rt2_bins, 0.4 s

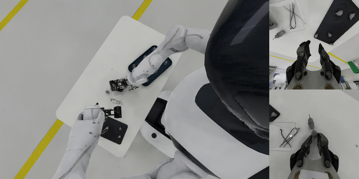R 441 70 26, 52 63 -58, 77 -64 0, 19. L 362 257 121, -2 -1 -100, -62 79 0, 25. Camera 212 137 972, 10 -15 -98, -84 -54 0

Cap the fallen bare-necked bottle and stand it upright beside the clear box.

0 128 128 128 127 128 128 186 128 138 125 139 112 112 200
